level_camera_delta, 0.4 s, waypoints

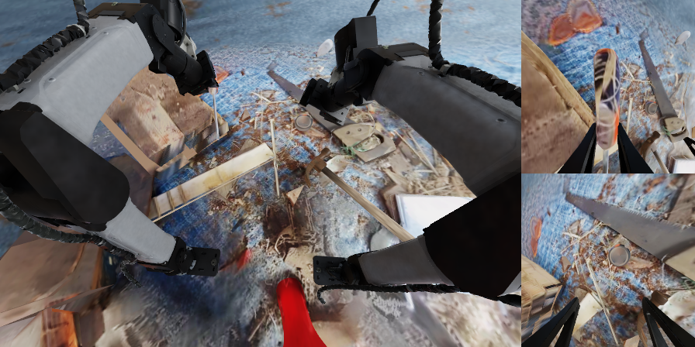R 143 406 357, -18 87 45, 89 34 -31, 83. L -151 372 418, 24 86 45, 91 -36 20, 27. Camera 554, -3 93 37, 100 3 0

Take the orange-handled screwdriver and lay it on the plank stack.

R489549530487539472501 L339491489491508535473
